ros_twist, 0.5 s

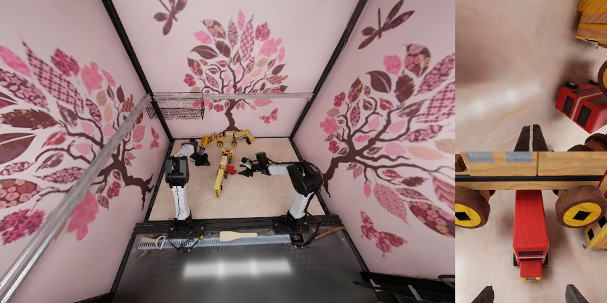R 355 -38 67, 22 84 -50, 97 -25 0, 58. L 415 201 60, 2 -56 -83, 1 -83 56, 0. Camera -140 80 871, 64 -3 -77, -4 -100 0

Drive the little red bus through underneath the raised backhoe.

right_twist: {linear: {x: 0.023, y: 0.081, z: -0.021}, angular: {x: -0.01, y: 0.00, z: 0.04}}
right_gripper: {position: 0.058}
left_twist: {linear: {x: 0.001, y: 0.000, z: 0.001}, angular: {x: 0.00, y: -0.02, z: 0.00}}
left_gripper: {position: 0.000}
